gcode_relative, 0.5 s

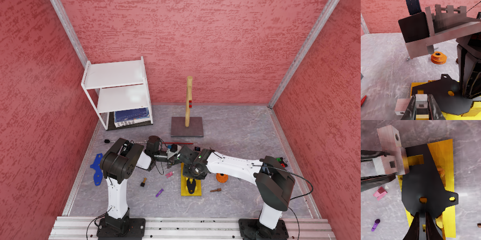R 225 1 62, 20 13 -97, -13 -98 -16, 8. L 301 31 75, 0 -98 -18, -100 1 -2, 16. Camera -116 57 901, 63 0 -77, 1 -100 1

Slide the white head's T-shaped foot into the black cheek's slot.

T1 G91 G1 X0.0 Y0.0 Z0.0 A0.0 B0.0 C0.0 S8.0
T2 G91 G1 X-0.6 Y-0.2 Z0.1 A0.0 B0.0 C0.0 S0.0
